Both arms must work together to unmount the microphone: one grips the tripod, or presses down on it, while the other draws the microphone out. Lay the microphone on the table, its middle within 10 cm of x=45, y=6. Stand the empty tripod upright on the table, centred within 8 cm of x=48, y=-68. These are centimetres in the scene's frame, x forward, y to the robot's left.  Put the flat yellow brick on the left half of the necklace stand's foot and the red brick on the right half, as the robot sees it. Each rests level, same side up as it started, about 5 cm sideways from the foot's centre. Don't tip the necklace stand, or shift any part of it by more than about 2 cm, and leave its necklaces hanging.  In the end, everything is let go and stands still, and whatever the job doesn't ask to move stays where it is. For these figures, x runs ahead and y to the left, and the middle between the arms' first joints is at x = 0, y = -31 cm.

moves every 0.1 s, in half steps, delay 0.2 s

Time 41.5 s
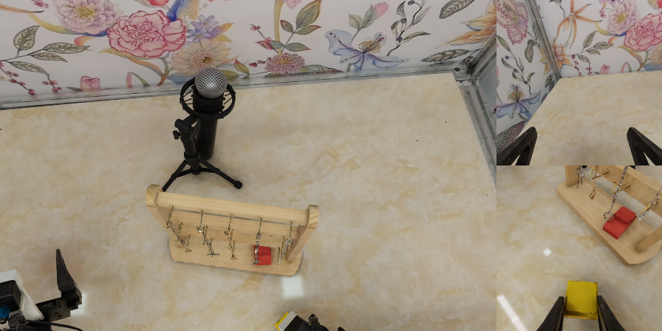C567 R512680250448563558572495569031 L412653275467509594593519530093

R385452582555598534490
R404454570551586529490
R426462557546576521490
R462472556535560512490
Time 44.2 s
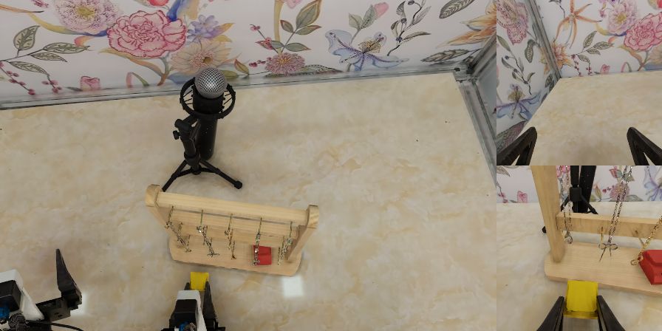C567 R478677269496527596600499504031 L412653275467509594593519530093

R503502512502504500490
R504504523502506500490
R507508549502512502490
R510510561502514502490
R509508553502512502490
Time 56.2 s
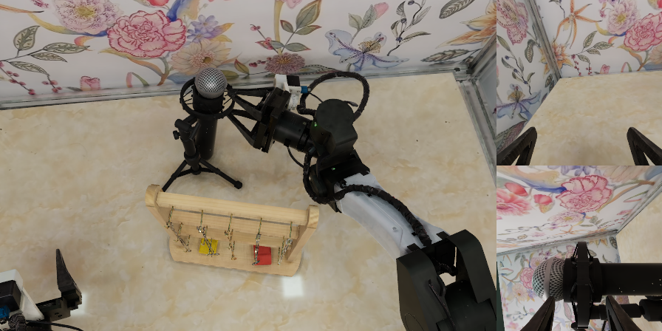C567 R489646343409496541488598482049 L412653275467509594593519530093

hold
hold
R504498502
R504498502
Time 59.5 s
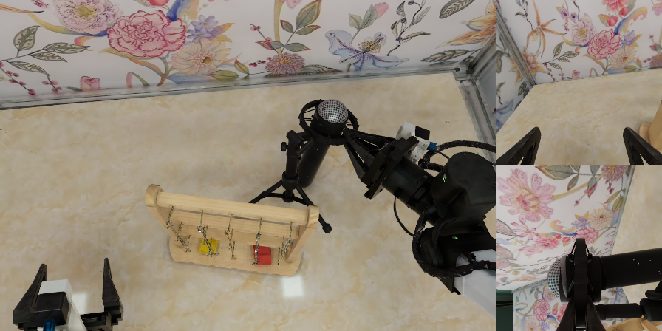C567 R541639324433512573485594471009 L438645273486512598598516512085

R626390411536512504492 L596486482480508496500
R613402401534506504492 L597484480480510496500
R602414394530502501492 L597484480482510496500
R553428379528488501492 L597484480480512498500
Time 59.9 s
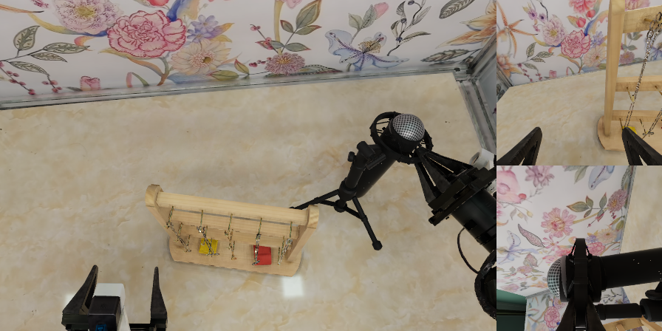C567 R566633314445509583480595477009 L458642270498519598599514499083

R508438366526476501492 L598488482480514500500
R445452357524460501492 L600490482478516502500
R397464354522446500492 L603490481480516502500
R378474363522442498492 L605490481479518504500
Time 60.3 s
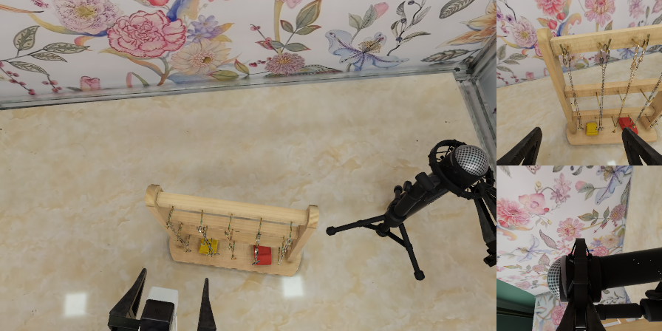C567 R580630295447504585478596481009 L480636267512526596598510484083

R375482370520444498492 L607488481479518504500
R400504395518456500492 L607486481479520504500
R426522420518466500492 L611486481479522504500
R459534451516480500492 L613490482479526506500
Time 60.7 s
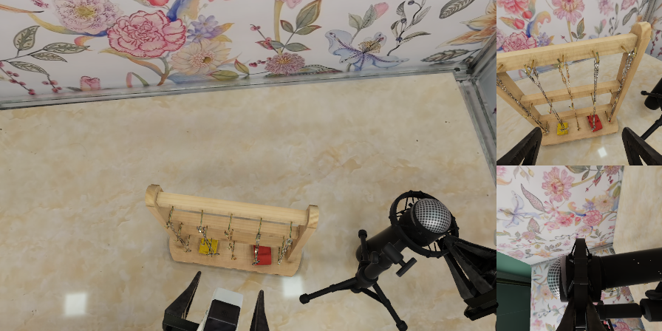C567 R562633277427501568482596479009 L499632265524534591596509472083

R479532472518488500492 L614492486477528506500
R488522481522494498492 L613496494477532508500
R490522481520494498492 L613496500477536506500
R490512479520494498492 L600502504479538506500
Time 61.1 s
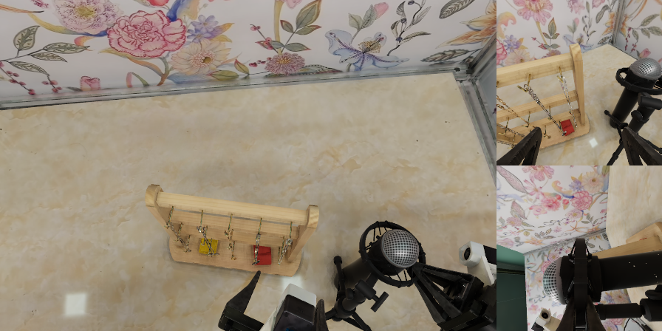C567 R558644273423501563482595476009 L518627264536541584591507458083

R490510481516496500492 L590506509481538508500
R492506481508496501492 L577508510483536508500
R492504481 L567506515485532508500
R492504481 L551508511487528509500
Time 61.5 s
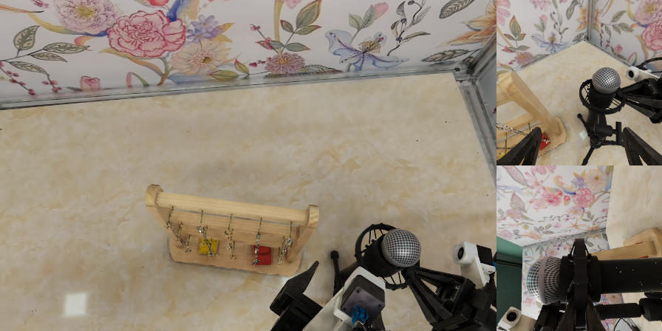C567 R558646273421497562484597484009 L532626265548547574583503444083

R492504481 L543508509489526509500
R492504481 L532510503491520507500
R494504481 L524510503493516505500
R494504481 L512512501493510505500
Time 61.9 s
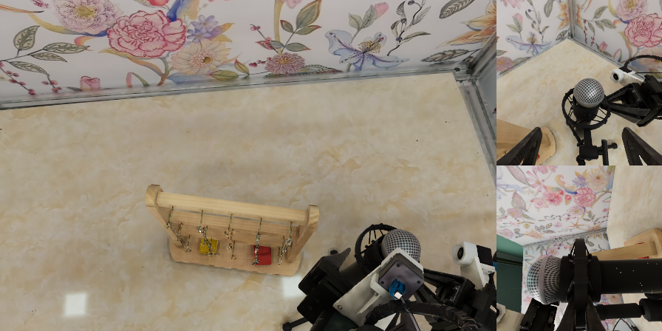C567 R558646273421496562484597485009 L542625268557551564575501433083

R492504481 L506508503495506506500
R494504483 L504506504
R494504481 L502504504
R494504481 L502506504
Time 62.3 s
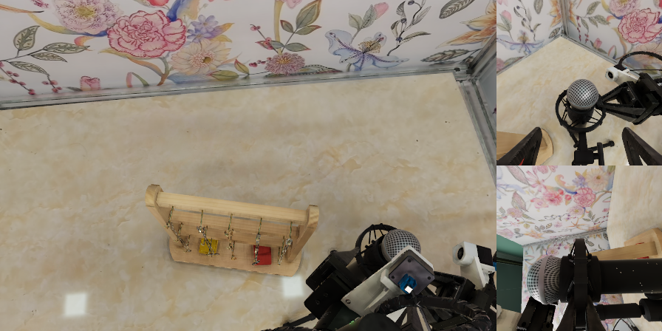C567 R558646273421496562484597485009 L543626268558553561572500431083

R494504481 L501506506
R494504483 L501504506
R494504483 L501504506
R494504485 L501504506
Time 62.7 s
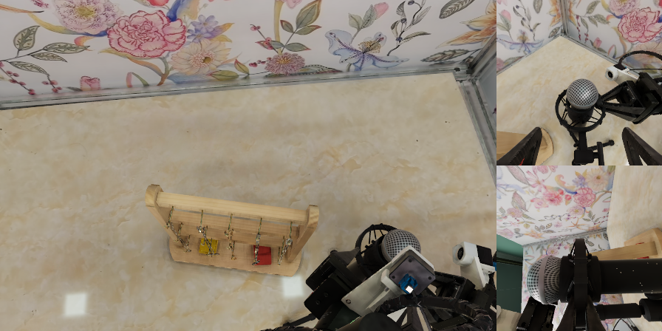C567 R558646272422496562484598485009 L543626268558554561572501431083

R494506485 L501504506
R494506485 L501504506
R495506487 L501504506
R495506487 L502502504
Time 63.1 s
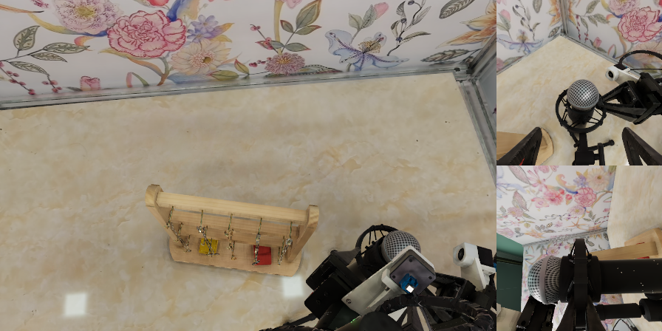C567 R558646272422496562484598486009 L543626268558554561572501430083

R495506487 L502502504
R495506487 L502502504
R495506487 L502502504
R495506487 L502502504
R495506489 L502502504
R495504491 L500504504
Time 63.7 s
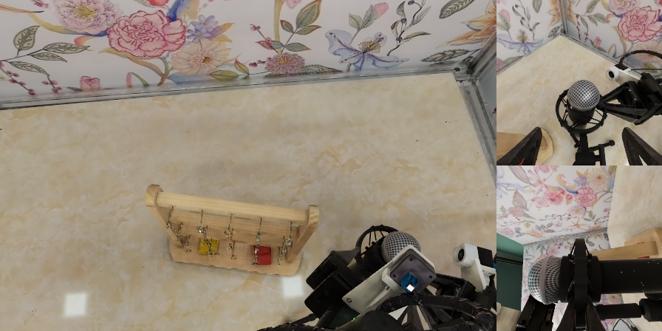C567 R558646272422496562483598486009 L543626268558554561572501430083

R495504493 L500504502
R497504494
R496504496
R496504496
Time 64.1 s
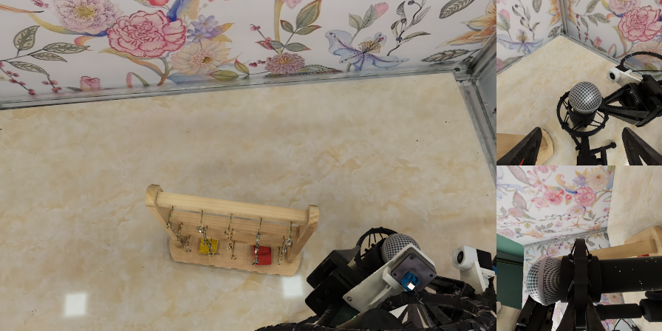C567 R558646271422496562483597485009 L543627268558555560572501430083

R496504496
R497504494
R496502496 L507506507500500500495
R496498496 L515510512500500500495
R496500496 L532520523
R496500496 L541524530
L534516526
L530514523
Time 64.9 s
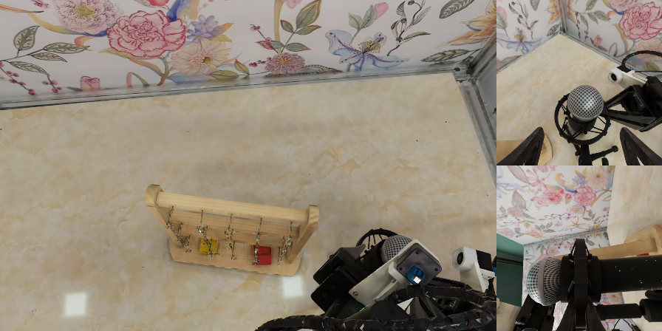C567 R557646271421496562483597485009 L547630271557556560572501430079

L526506521
L530500523505500494500
L526506521503500494500
L520508518
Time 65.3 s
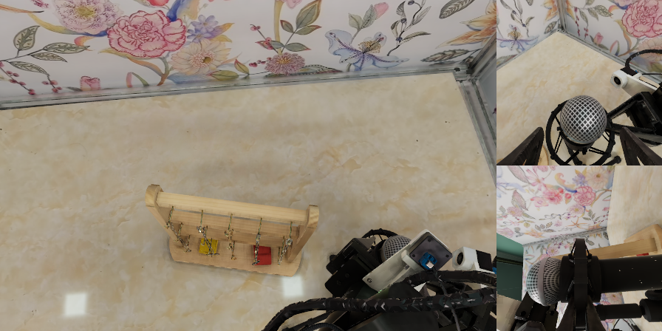C567 R557646271421496562483597485009 L551634274557556560572501430079

L516504516
L516500516505500494500
L517494514505500494500
L515496512505500494500
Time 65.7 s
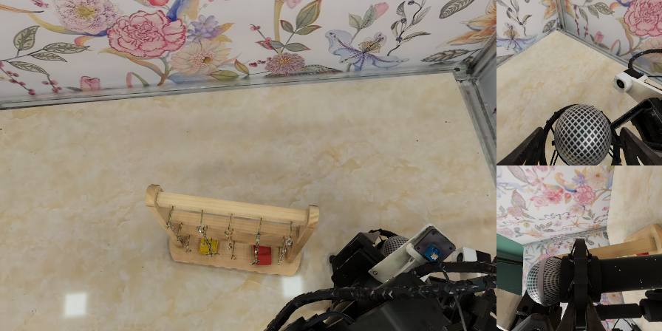C567 R557646271421496562483597484009 L553637276557557559572501430079

L515498514
L513498511
L511496509
L507492507
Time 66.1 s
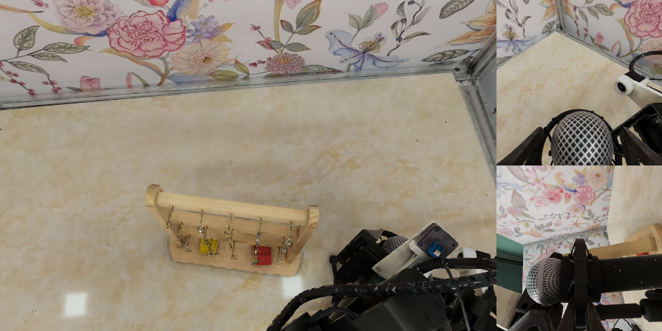C567 R557646270421496562483597484009 L555638278557556560572501430079

L506488505
L506488505
L506488505
L506488505
L506488505
L506488505
L506488505
L506490505
L504494502
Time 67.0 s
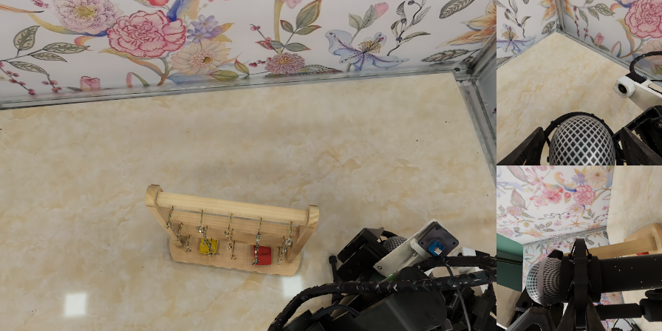C567 R557646270421496561483597484009 L555638278557556560572501430079

hold
hold
hold
L500504500500500502464
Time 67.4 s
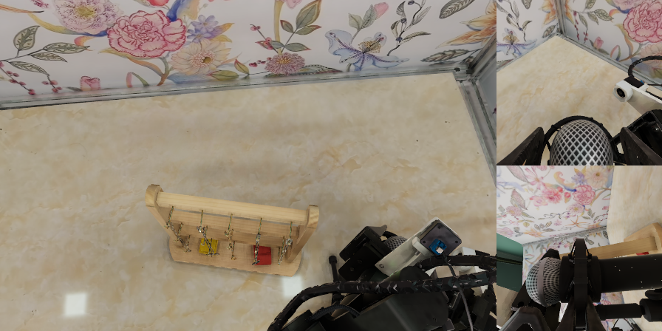C567 R557646270421496561483597484009 L556637279558554561572501430079

L500504500498500502464
L500504500498500502481
L502504496498500500492
L500504496498500500492
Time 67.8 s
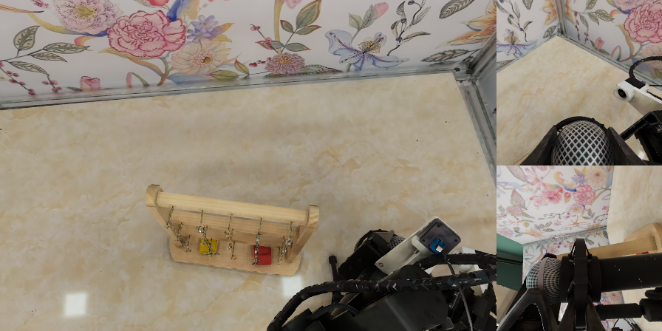C567 R557646270421496561483597484009 L556637279558554561572501430052

L500504496498500500491
L502490498502500498490
L502478498505500494490
L504442500511500489490
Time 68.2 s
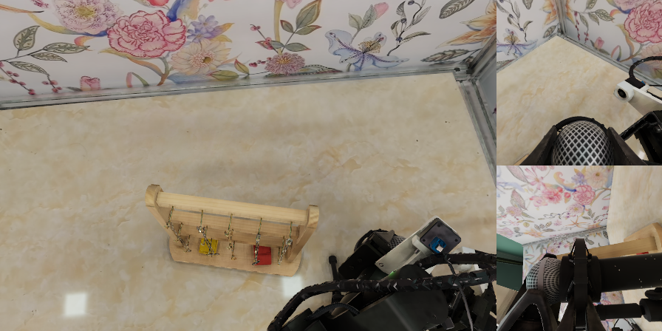C567 R557646271421496561483597484009 L556637279558554561572501430052

L508408501518502482490
L510370503525502474490
L514330505532502465490
L513296507539500458490
L513270507543500452490
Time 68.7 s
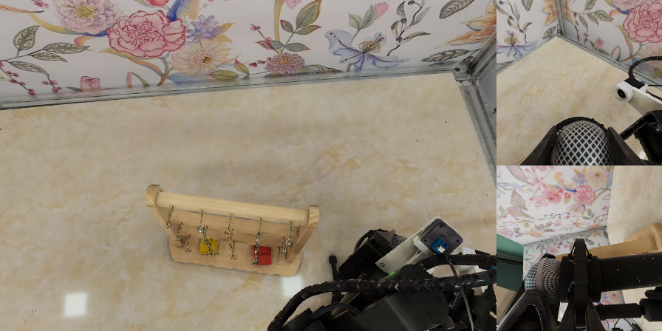C567 R557646271421496562483597484009 L556635279559553561571502430052

R496500496 L512252505548500447490
R495500493502494498492 L510234505552498443490
R493500489502494498492 L508226505554498441490
R491500489504492496492 L504218504555498437490
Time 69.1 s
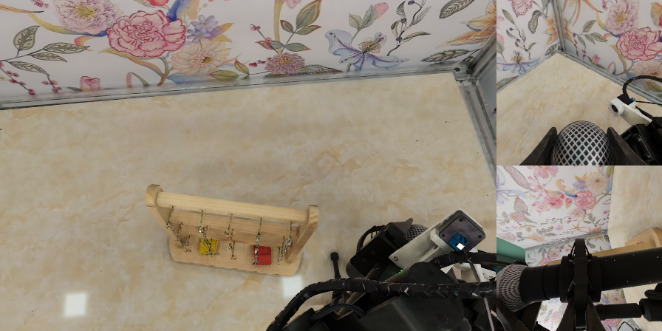C567 R558646272423496564481597483009 L559622281564543564570503429052

R491500489504492496492 L498240502552496441490
R491500489502492498492 L494282499545496450490
R493498491502494498492 L492338499534496463490
R493500491 L492380499527494473490
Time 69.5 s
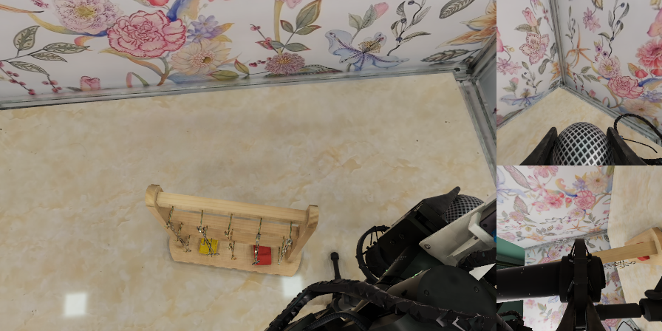C567 R558646272423496564482597484009 L562596282570519569570501428051

R498498496 L494428499516496482490
L496462500509496489490
L496476500507496493490
R504498502 L494472497507496493490
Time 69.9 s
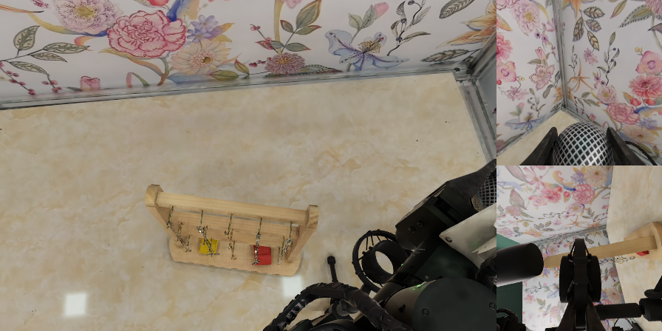C567 R557646270420497560483597483009 L561581282571504570570501429051

R504498502 L492466497507498491490
R504498502 L492466495507498491490
R504498502 L492466495507498491490
R504498502 L492466495507498491490
R504498502 L492466495507498491490
R504498502 L492466495507498491490
R504498502 L492470495507498493490
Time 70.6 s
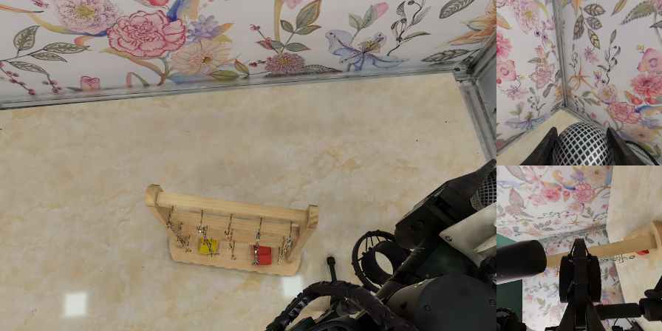C567 R557646270420497560483597483009 L562582283571504571571501429051

R504498502 L494474495505498494490
R504498502 L494482495
R504500502 L495484493
R504500502 L495484493
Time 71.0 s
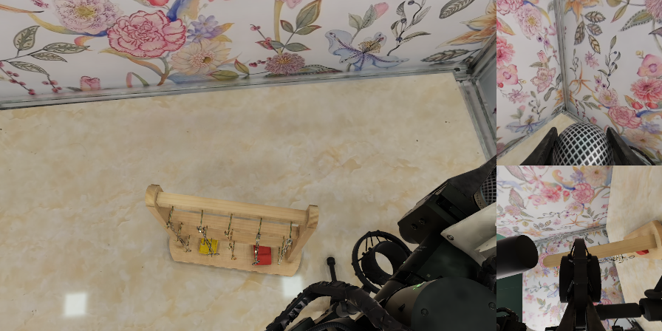C567 R557646270420497560483597483009 L561579283570501571571501430051

L497484494
L497484494
R504498502 L497484494
R504498502 L497484494
L497484494
R504500502 L497486494
R504500502 L497486494
L494486495
L494486495
L494486495
L483490492498498500490
L471492489496498502490
L434502477487494511490
L401504466480490516490
